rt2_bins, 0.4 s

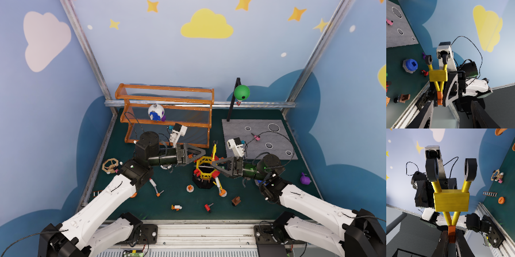R 178 -17 299, 13 99 9, 31 5 -95, 8. L 198 36 337, 17 -98 -10, -37 -16 92, 49. Camera -138 74 882, 64 -2 -77, 0 -100 2

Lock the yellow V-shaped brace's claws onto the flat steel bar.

0 127 129 127 127 129 130 255 128 128 128 128 128 128 118
